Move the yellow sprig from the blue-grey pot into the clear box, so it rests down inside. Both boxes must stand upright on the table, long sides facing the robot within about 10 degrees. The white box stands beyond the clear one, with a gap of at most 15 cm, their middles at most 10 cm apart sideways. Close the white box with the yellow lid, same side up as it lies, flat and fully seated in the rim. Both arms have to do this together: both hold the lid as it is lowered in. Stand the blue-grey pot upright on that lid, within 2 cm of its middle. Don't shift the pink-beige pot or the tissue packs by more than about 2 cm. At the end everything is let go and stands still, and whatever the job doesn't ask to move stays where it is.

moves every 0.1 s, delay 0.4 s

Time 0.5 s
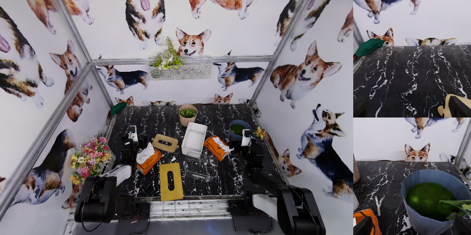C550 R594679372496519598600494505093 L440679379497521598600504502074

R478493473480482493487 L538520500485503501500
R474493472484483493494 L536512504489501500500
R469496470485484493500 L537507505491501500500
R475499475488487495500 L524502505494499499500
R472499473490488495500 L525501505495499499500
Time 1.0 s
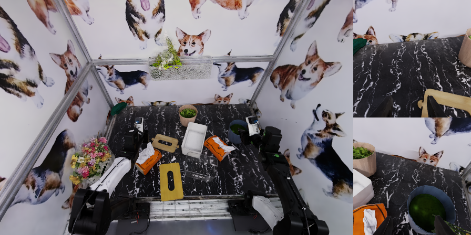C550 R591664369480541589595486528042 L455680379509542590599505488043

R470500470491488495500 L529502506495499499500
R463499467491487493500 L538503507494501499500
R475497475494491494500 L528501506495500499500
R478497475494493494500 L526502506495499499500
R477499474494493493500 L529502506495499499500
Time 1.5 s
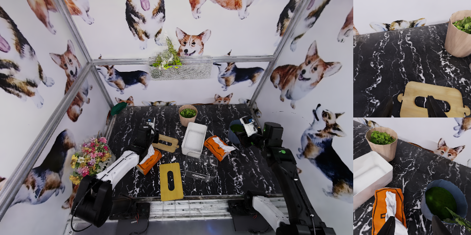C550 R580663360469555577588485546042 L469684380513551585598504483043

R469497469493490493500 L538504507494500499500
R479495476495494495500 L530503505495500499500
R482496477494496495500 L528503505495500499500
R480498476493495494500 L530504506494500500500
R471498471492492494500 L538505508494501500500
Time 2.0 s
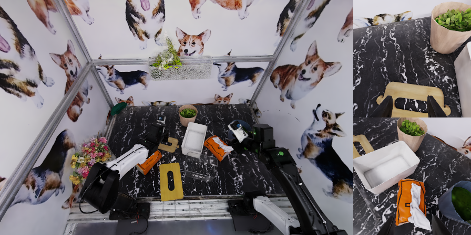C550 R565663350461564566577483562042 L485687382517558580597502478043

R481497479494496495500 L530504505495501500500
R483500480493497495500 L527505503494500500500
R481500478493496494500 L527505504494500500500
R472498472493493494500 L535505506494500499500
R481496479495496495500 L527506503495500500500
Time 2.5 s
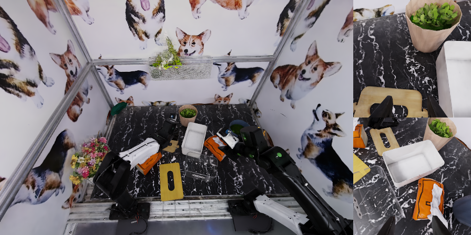C550 R554662341456570557566482573042 L498689384521563575596500473043

R483501481494497495500 L519506501495500500500
R482505479493495494500 L513504501496499500500
R477506477493493494500 L514502503497499500500
R480517479492491493500 L511501502
R486526484492491493500 L506501501
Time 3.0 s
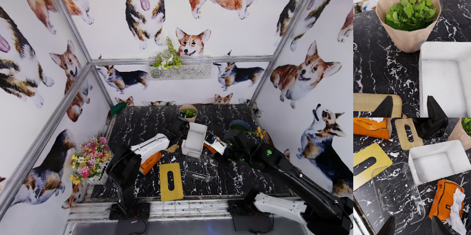C550 R543664332457579544555484582042 L510692385523569569595498470043

R489530486492491493500 L502500500
R490535486492490493500 L501499501
R489533488494489495500 L502499502
R490527490495490497500 L502499502
R491521492496491499500 L502498502
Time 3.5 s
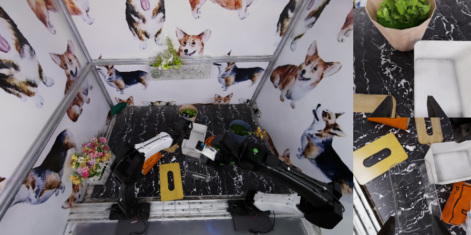C550 R535672325460586531544488589042 L513693385523570567595498470043

R491516493497492499500
R492514493497493499500
R494512493498493499500
R495511493498494499500
R496511493498494499500
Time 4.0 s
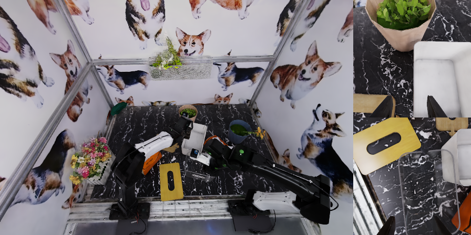C550 R532683322463590521535492593042 L513693386523570567596497471043

R496511494497494499500
R496512494497494499500
R497510494497495499500
R498507495498497499500
R499504495
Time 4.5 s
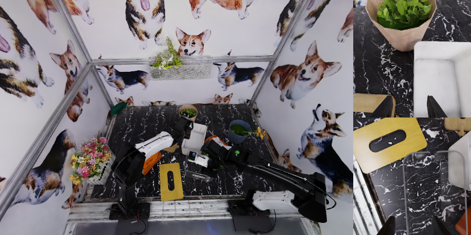C550 R531686322463591518531493595042 L513693386522570567596498471043

R499503496
R499503495
R499503495
R500503496
R501503497
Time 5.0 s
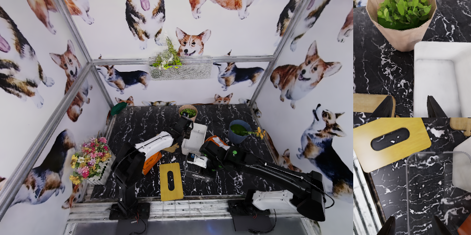C550 R530688321463592516528494596042 L513693386522570568596498471043

R501502498
hold
hold
hold
R498506500 L502506501
R496513500 L505511503
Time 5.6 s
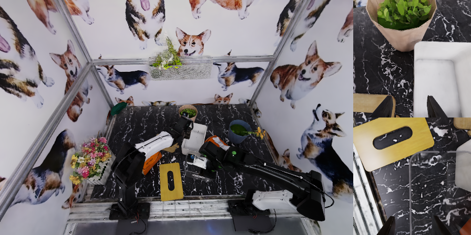C550 R530689320464592515527495596042 L513693386522570567596498471043

R494522501 L507519504500501500500
R492525502 L507521504
R490522504 L506519504
R490512505502500503500 L504514503
R491507506502501504500 L501515500
R493506506502501504500 L500516499
R496508505502501503500 L498518498
R497509504 L499518498
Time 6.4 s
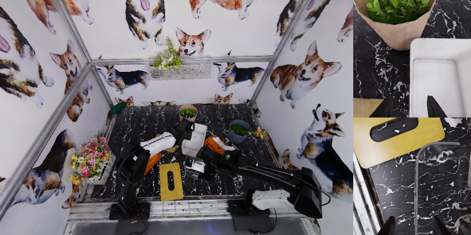C550 R529699319466593512525496597042 L516699388522571567596498471043

R497507504 L498516498
R496506504 L498515498
R497506504 L498515498
R497506504 L498514497
R498503504 L498512497
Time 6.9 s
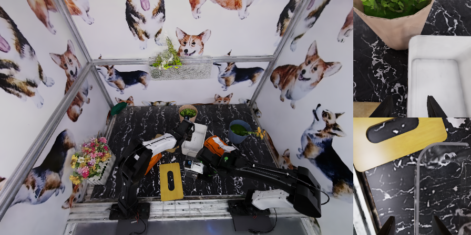C550 R528703319464593513525496597042 L516703388523570567596498470043

R497501504 L498510497
R498499504 L498509497
R498499503 L497509497
R499499503 L497508497
R499499503 L499504499
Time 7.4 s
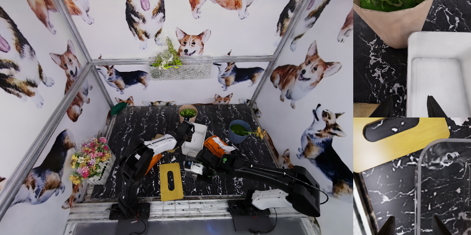C550 R528705320464592513525496597042 L517704388523570568595497470043

R500500502
R500500502
hold
hold
hold
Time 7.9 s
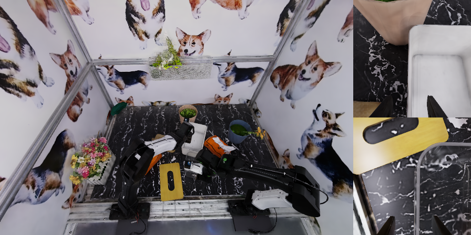C550 R527705320463592514525495597042 L516707387523570567595498470043

R501500501500501499460 L499500500500500500460
R501500501500501499460 L500500500500500500460
R500500501500501499480 L499500500500500500481
L499500500500500500494
L499500500499500500494
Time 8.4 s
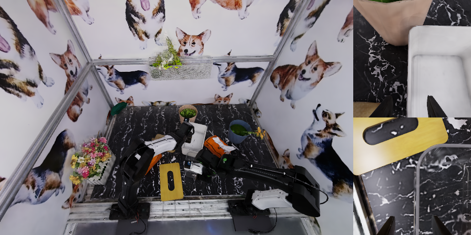C550 R527705320463592514525495597020 L516706387523570567595498470020

L499500500500500500494
R501496499 L498494500
R501491498 L497488500
R503482495499500500498 L493473500499501500494
R504473492500499500498 L489459499499502500494
R509472485500496501498 L485451493500507500494
R513471480502492503498 L482444490501512498494
R519476474503489504498 L483446486503519496494
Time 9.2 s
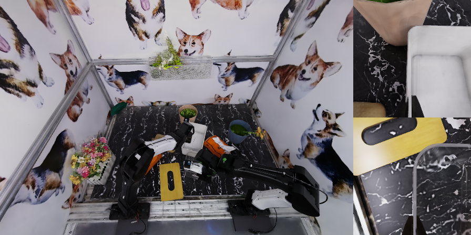C550 R527705320464592514526495597002 L516706387523570567595498470007

R523483470502486504498 L485456479504524496494
R527493466501484503498 L490469475503528497494
R530498465500483501498 L497476474502530497494
R528501468501484501498 L511479479502532497494
R524502470501484502498 L519480483503532496494
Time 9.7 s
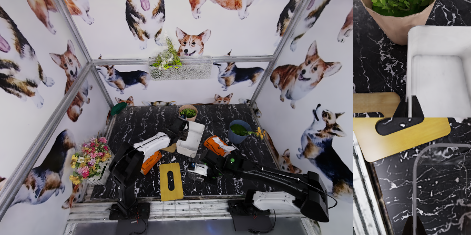C550 R534697313463592512520495598002 L508695384529573562592498460007

R516509477501487502498 L527481485504533495494
R510515484500490502498 L530482487504533494494
R503516491501493502498 L532483490504532494494
R497514495501494504498 L533485491504532494494
R491506499503495506498 L533486490503532495494
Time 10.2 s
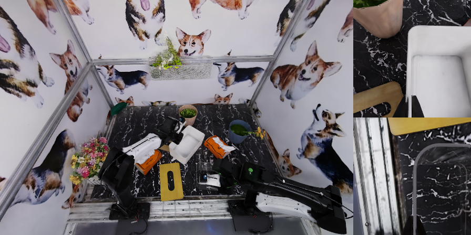C550 R545699302463593506506496600002 L508695376547575547574497432007

R492505499502495505498 L533486487503532495494
R494502498501496504498 L534486485502532494494
R495500498501496504498 L534486482502532494494
R496500497501496503498 L534489479501532494494
R497500497501496503498 L533490477500530494494
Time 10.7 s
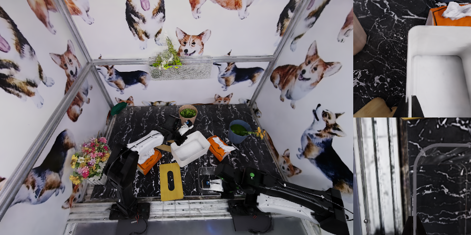C550 R547705300463593505503496600002 L518697373561574528546496411007

R497500497500496503498 L526489479500524494494
R498500497500497502498 L519491483500518494494
R499500497 L514492486500514494494
R499500498 L514493489500511494494
R500500498 L514493491499510494494
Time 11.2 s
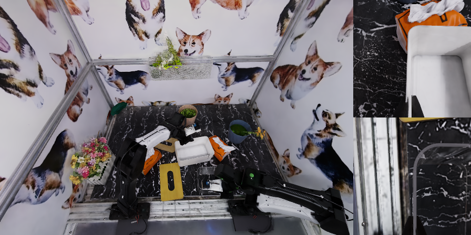C550 R546705300462592505501495600002 L527699369567574508517496402007

L514491492499509494494
L513490493500507494494
L512489494500506494494
L511490494500505494494
L510490495500505494494
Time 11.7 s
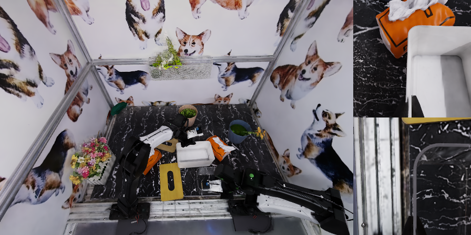C550 R546705300461592504499495600002 L529703366567574502508495400007

L509490495500505494494
L509490495499505494494
L508490495499504494494
L508490494499504494494
L508489494499504494494
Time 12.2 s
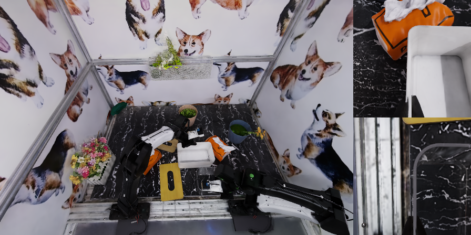C550 R546705300461592504499495600002 L530704366567574501506496400007

L507490495499504495494
L505492496499503496494
L504493497500502498494
L502495499
L501496501
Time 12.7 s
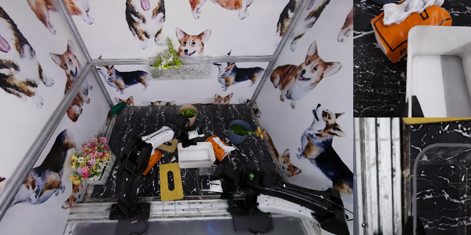C550 R546705300461592504499495600002 L532703365570572499504495400007

L500496502
L500496502
L500497502
L499498501
hold
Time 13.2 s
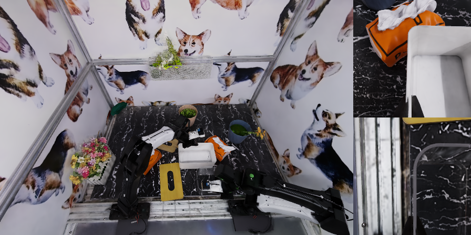C550 R546705299461592504499495600002 L532702364571570497502494400007

hold
hold
hold
hold
hold
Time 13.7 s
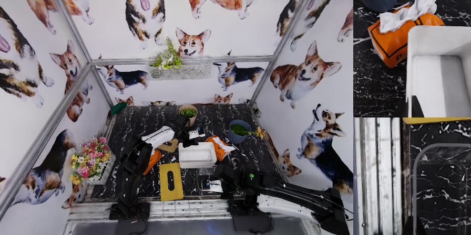C550 R546705299461592504499495600002 L533701365571570498502495400007

R500500500500500500532
R500500500500500500532
R500499501500500500521
R499499502
R498499503
R498499503
R498493503 L502501499
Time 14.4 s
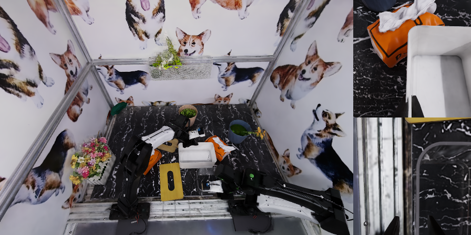C550 R546705299461592502499497600033 L533701365571570497502494400007

R498488503 L504503498
R499474504 L506507496
R501465505 L509510494
R509462512503502497513 L508513495
R518466518503503493513 L504517495
R521479515502503491507 L501518497
R526486518502503488500 L500517498
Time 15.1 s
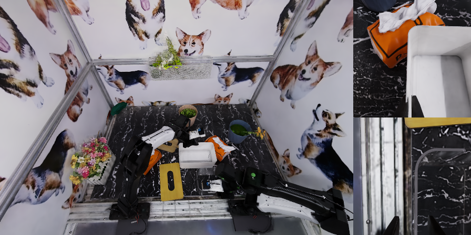C550 R545699299459591504499495600033 L534701364571570498501496400007

R530489522503503487500 L500516498
R534486530504504486500 L500517497497499501494
R534486532505503486500 L500518497497499501494
R535488531505502485500 L499517497497499501494
R535490530505501485500 L499517497497499501494
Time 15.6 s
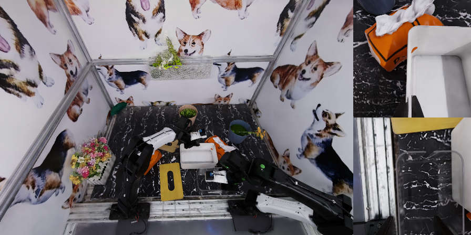C550 R550687307465593509505492600045 L535702364572570499501498400007

R536493531505501485500 L499517496497499501494
R536496532505502485500 L499517496496499501494
R536499533505502485500 L499514497497499501494
R526500522503500489500 L500510498
R525499524504500489500 L501505498
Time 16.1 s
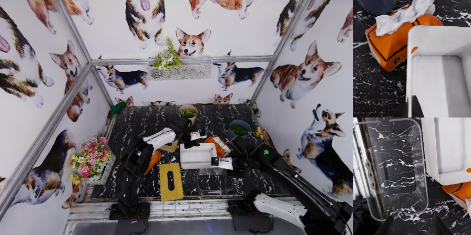C550 R562681321479596518513485598045 L535703364572570499501498400007

R527498529505501489500
R532498536506504488500
R525499529505502490500
R524498529505502490500
R527497532505502489500
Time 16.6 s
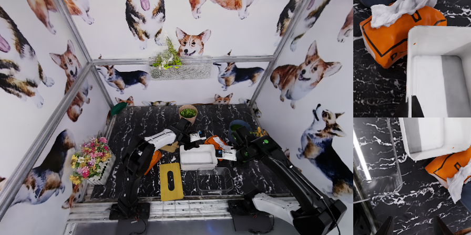C550 R571682330492598521515481597045 L535706363571570499502496400007

R533497539506504488500
R525498530505503490500
R525498530506502490500
R528497532506503489500
R534497538506505487500
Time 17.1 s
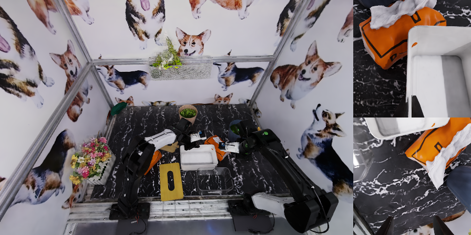C550 R582682342505597525519475595045 L535706363571570499502496400007

R527497530505504489500
R526497530505503489500
R529496532506504489500
R534496538506506488500
R528498530505504489500
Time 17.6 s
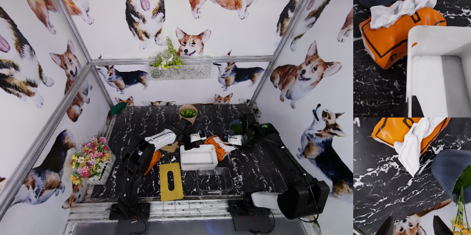C550 R591683353516594529521468592045 L535706363571570499502496400007

R525497528505504490500
R524496525505503490500
R525496525505504491500
R523497523504504491500
R520497519503503492500
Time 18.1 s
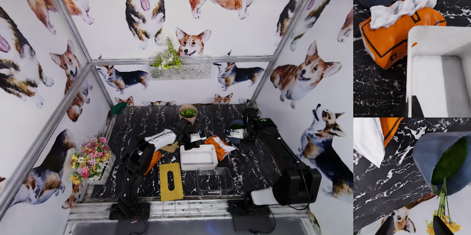C550 R599683363527591532521462590045 L535706363571570498502496400007

R518496517503503493500
R517496514502503494500
R516497512502503494500
R515498512502503494500
R514499511502502494500
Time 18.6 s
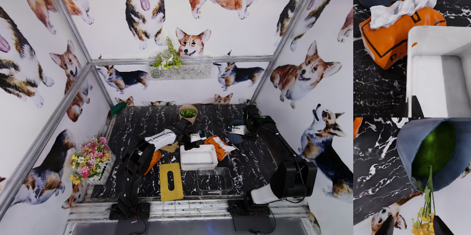C550 R604683370533588534522457588045 L535706363571570498502496400007

R514498512502503494500
R513498510501502495500
R511497508501502496500
R510498505501502496500
R509498504501502497500
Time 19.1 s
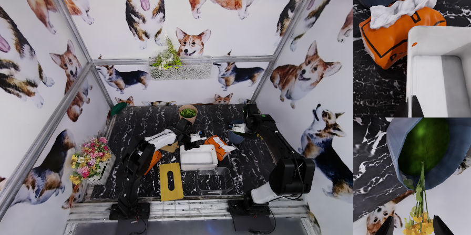C550 R607683373537586535521455587045 L535706363571570498502496400007

R509498504501502497500
R509499503500502497500
R507499503500501497500
R504499502
R502500501
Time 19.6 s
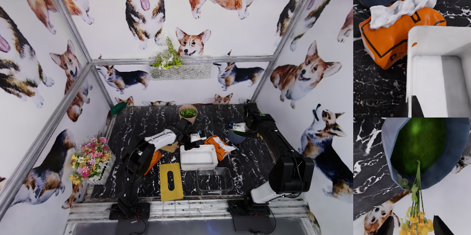C550 R608682374538585536522454586045 L535706363571570498502496400007

hold
hold
hold
hold
R502505503 L498499499499500500506
